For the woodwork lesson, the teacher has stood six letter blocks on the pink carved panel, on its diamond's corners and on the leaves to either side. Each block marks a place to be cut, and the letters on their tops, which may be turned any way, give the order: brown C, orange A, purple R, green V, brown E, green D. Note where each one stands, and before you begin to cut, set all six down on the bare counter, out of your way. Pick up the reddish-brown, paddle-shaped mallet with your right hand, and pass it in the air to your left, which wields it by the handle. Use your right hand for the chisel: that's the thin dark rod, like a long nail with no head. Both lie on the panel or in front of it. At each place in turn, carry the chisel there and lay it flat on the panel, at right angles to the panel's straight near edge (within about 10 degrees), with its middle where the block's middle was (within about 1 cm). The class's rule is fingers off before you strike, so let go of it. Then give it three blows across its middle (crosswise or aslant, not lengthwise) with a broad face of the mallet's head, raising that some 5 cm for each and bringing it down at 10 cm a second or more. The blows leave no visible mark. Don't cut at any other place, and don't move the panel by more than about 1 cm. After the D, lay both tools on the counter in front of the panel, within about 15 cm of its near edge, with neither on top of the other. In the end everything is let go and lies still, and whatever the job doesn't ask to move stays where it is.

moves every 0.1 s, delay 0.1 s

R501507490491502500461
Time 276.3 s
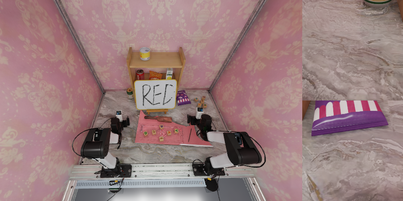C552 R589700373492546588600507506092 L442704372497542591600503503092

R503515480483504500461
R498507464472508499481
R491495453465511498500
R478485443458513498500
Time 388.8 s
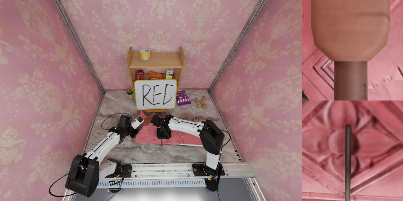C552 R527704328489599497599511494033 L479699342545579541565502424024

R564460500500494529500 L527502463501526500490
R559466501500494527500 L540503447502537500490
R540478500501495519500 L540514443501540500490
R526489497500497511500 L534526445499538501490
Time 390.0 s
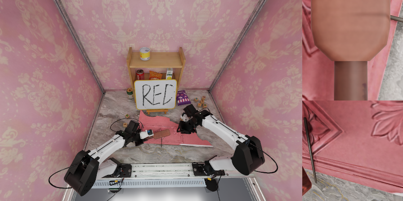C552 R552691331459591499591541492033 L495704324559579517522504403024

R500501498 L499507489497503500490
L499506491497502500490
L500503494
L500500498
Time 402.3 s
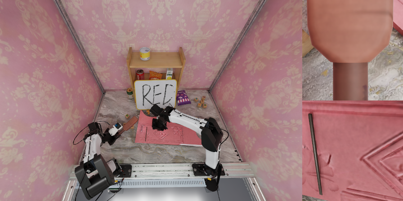C552 R516693341467594500594533490033 L445700331547578541565502424024

R526492505499498509500 L550511502500537507490
R508501501499497505500 L549522500499538506490
R500505500499496503500 L539529499499534506490
R498505500500497502500 L519524499499520504490
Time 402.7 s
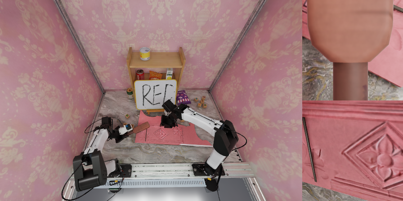C552 R523690341460592499591539490033 L462704330556581518531500405024

R498504501500497502500 L507515501500511503490
R499504501 L501506502502505502490
R499504501 L500504502502503502490
R499504501 L500504500
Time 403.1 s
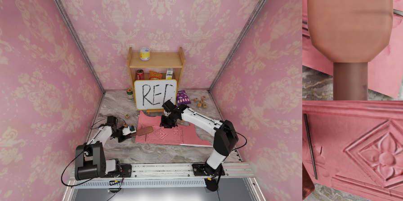C552 R522690341459591499591541491033 L464707331556581515524501403024

R499503501 L500504499
R500503501 L500504499
R500503501 L500504499
R501503501 L500504499
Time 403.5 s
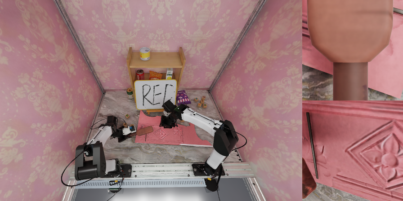C552 R522690341458591499591542493033 L464707331556582515523502403024

R500502500 L500504498
R500502500 L500503498
R500502500 L500502498
R500502500 L500502498
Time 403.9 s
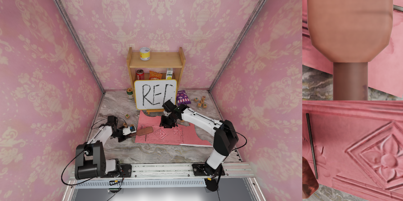C552 R522690341458591499591542493033 L464708331555582514521503402024

R500502500 L500502498
R500502500 L500501498
R500502500 L500501498
hold
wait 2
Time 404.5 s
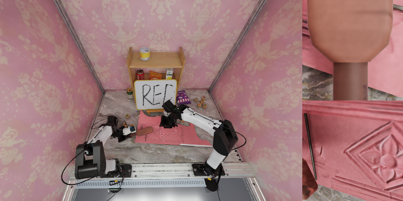C552 R522691341459591498591541492033 L464708331555582514521502402024

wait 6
L490506498498500506490
L480512496497499512490
L470517493495499520490
L462520491494499526490
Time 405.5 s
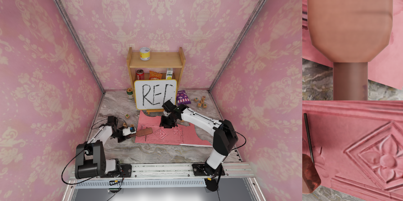C552 R522691341459591498591541492033 L461710330550585513521502402024

L455519488492499530490
L449518486492499533490
L495498497498500502490
L536481508504501474490
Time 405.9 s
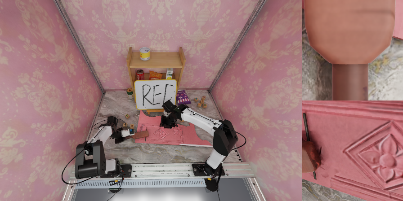C552 R522691341459591498591541492033 L453714328532594509521502402024

L545475510506501467490
L545472512507501466490
L516488506503500487490
L492504500499499506490
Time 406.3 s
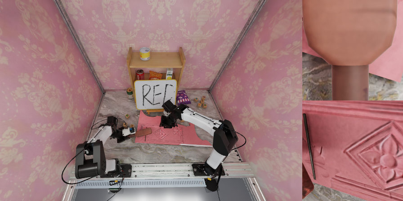C552 R522690341459591498591541492033 L462709330552584512520502402024

L474514495496499519490
L463519492494498526490
L455519489493498530490
L450517487492498533490
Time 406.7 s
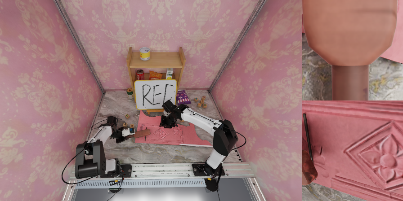C552 R522690341459591498591541492033 L455713329537592510521502402024

L496498498498500502490
L541478509505501470490
L548473511506501465490
L546471512507501465490
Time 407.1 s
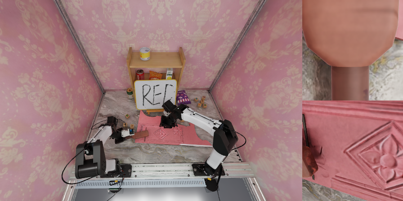C552 R522690341459591498591541492033 L456713328540591510521502402024

L516488506503500487490
L492504500499499506490
L474514496496498519490
L464519493494498526490
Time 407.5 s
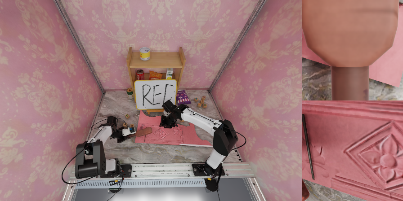C552 R522690341459591498591541492033 L460710330549587512520502402024

L455518490493498530490
L450517487492498533490
L496497498499499502490
L543478510506501469490
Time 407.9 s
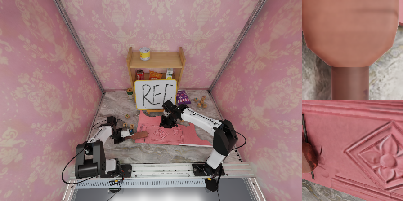C552 R522690341459591498591541492033 L452714328530595508521502402024

L550472512507501464490
L547470512507501465490
L532480499502499480490
L523488487497498493490
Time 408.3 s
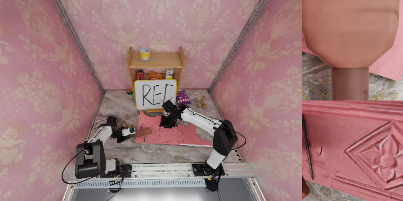C552 R522690341459591498591541492033 L463709330554583512520501402024

L525491467495500505490
L530490452494502513490
R496505501501503496500 L535489444497505516490
R491509502502505492500 L535491445498506517490
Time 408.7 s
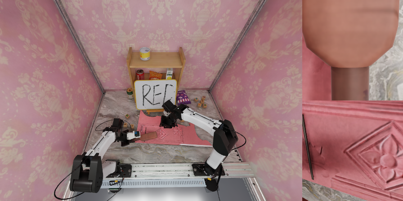C552 R522690341459591498591541492033 L473706319551586508511502401024

R475519499503506485500 L530503459501505513490
R461527494503505480500 L525515475503504509490
R450532490503504478500 L513528493503500506490
R449534490503503476500 L508532507505498502490
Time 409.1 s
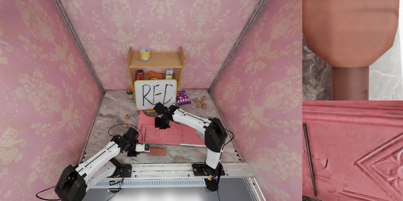C552 R508697340473596502596527492033 L484709300538592496491499400024

R457535493502503479500 L505525512505496500490
R464535494502502481500 L505517513505497499490
R484535495500502484500 L506506513506497498490
R497534496498502487500 L506502512505498498490
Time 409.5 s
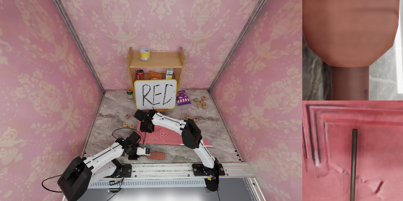C552 R490707339485599504599515494033 L482717299535594495493497400024

R509526496497502490500 L505499511505498498490
R510519497498501492500 L505498511504498498490
R509511498499501494500 L504498510504498498490
R507508499500501496500 L504498509504498499490
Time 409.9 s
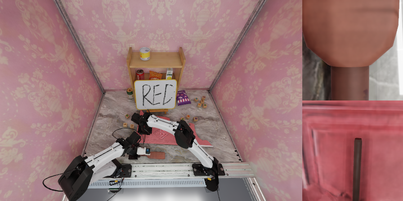C552 R489714338493600502600507493033 L483718300535593495493498400024

R507507499500501496500 L504498509504498498490
R507506499500501496500 L504498508504498499490
R507506499500501496500 L503498507503498499490
R506506499500500496500 L501499504
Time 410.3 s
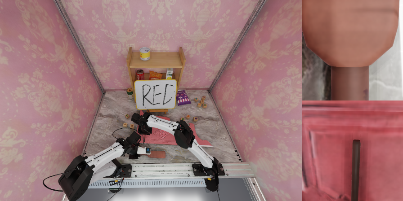C552 R490715338493600502600507493033 L484718301536593498494500400024

R506506499500500496500 L501499502
R506506499500500497500
R504504499
R503502499
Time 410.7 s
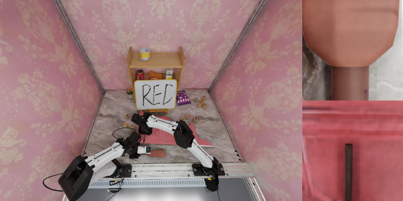C552 R491716338495600502600505493033 L484718302536593499495501400024

R503502498
R502502498
R501501498
hold
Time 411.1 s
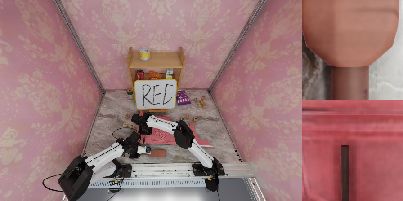C552 R491716338496600503600504493033 L484718302536593500495502400024

hold
hold
hold
hold
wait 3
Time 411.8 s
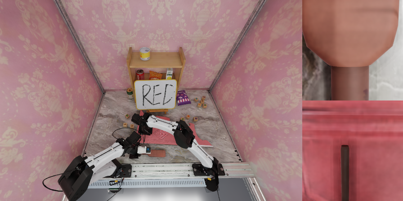C552 R491716338496600503600504493033 L484718302536593500495502400024

hold
R501501499499500499478 L499500500500501500525
R501502499499500499478 L499500499500501500525
R498502499499500501488 L496500496498501501521
R495501501 L492501492496502503500
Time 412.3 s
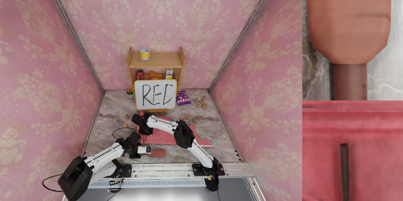C552 R492716337498600502600502493012 L484717302537593500495502400047

R495501501500500502488 L485492487494503505500
R495501501500500502488 L478483483493505506500
R493500501500499503500 L473463489494505504500
R492498502501499504500 L470450494495505503500
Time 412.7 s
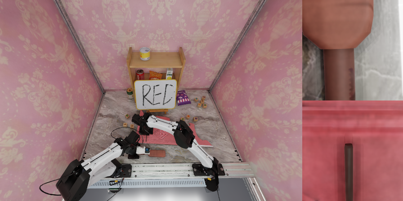C552 R493716337499600502600501493003 L482713301536593498494500400048

R494487501503493507500 L473450505497502502500
R495477500505488510497 L478456510499500501500
R511473491505473509497 L484476501497501502500
R525469484505461508497 L490491493495503502500
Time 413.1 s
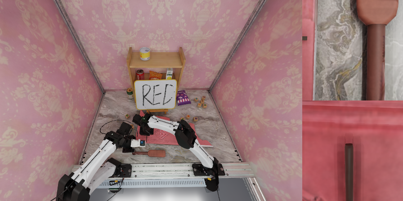C552 R495716336496600503600504501003 L475695309539592506498507400048

R541469476505450505497 L494501487494504503500
R547472474505444504497 L496502489494503502500
R551476475505442504497 L497502492496502502500
R552479475505441503497 L497501493496501502500
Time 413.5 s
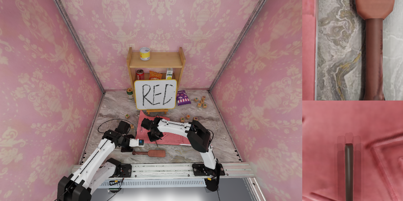C552 R514713323498600499588502548003 L474695307538592502496504400048

R553481474504441503497 L498501495497501501500
R553482474503441503497 L498500497
R552484476504443503497
R551486477504445503497
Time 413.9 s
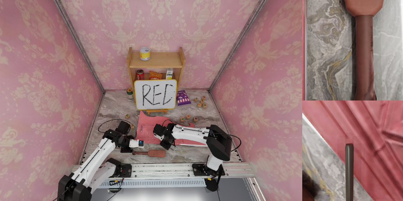C552 R536711311501600497550502587003 L474696306537593499494501400048

R542496482505454504497
R533506487506462504497
R519515495505475504497
R508518500504485504497
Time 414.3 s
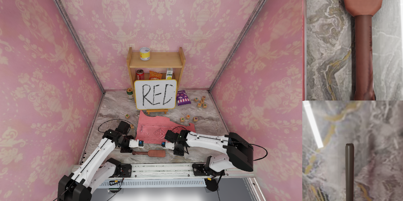C552 R552715302503600497513502599003 L474696306537593499494502400048

R499511505503493504497
R497505506503497503497
R495500507502498503497
R497498506502499502497
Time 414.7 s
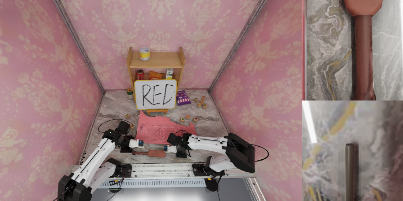C552 R553719302502600498508502600003 L474696306537593499494502400048

R497497506
R497496505
R498496505
R498496505
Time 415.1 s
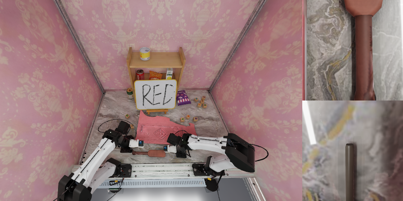C552 R553719302502600498508502600003 L474696306537593499494502400048

R498496505
R497496504
R497496503
R497496503
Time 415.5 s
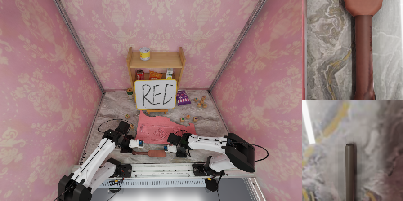C552 R553719302502600499508501600003 L474696306537593499494502400048

R497496502
R497496502
R497497501
R499498500
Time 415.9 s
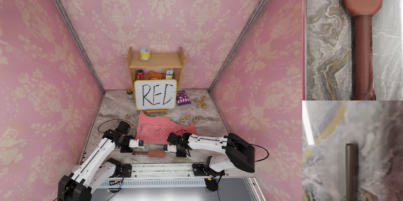C552 R552718303501600500507500600003 L474696306537593499494502400048

hold
hold
hold
hold
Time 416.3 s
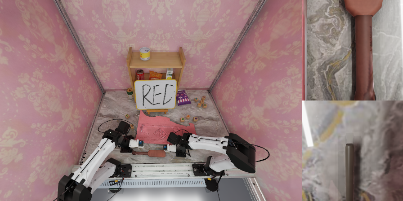C552 R552718303500600500507500600003 L474696306537593499494502400048

hold
R502501499499500499527
R502501499499500499527
R506497496498499497519
R509493494497499496500
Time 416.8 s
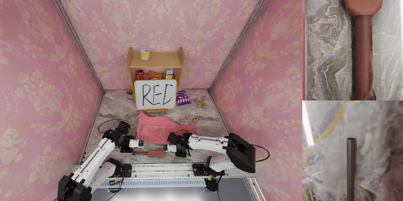C552 R553718303501600499507501600029 L474696306537593499494502400048

R512476495497498495500
R513459497497498495500
R510446506498498498500
R510443512499498499500
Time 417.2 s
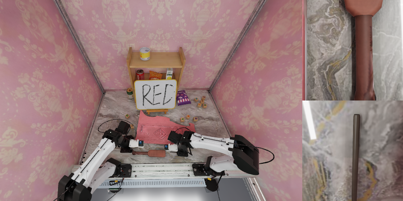C552 R553707304502600499507501600029 L474696306537593499494502400048

R508459512499499499500
R504475509500500500500
R505491502
R504498500
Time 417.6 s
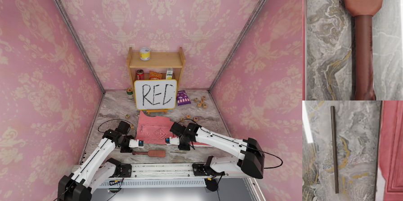C552 R554696308500600500508500600029 L474696306537593499494502400048

R502499500
hold
hold
hold
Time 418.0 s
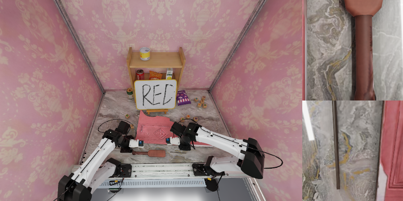C552 R554696308501600500508500600029 L474696306537593499494502400048

hold
hold
hold
hold
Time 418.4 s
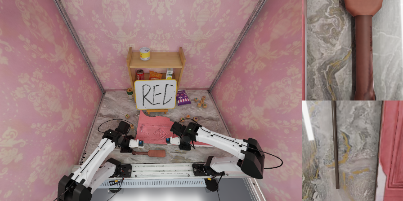C552 R554696308501600500507500600029 L474695306537593499494502400048

hold
hold
hold
hold
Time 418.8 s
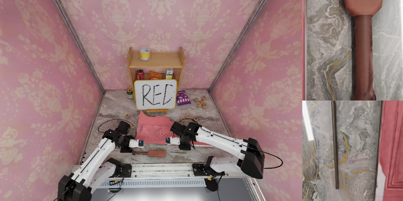C552 R554696308500600500507500600029 L474695306537593499494502400048

hold
hold
hold
hold
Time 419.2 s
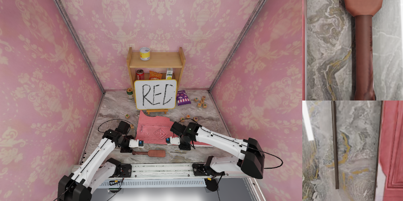C552 R554696308500600500507500600029 L474695306537593499494502400048

hold
hold
hold
hold
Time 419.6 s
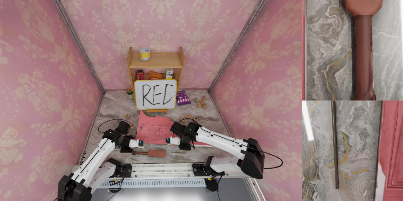C552 R554696308500600500507500600029 L474695306537593499494502400048

done
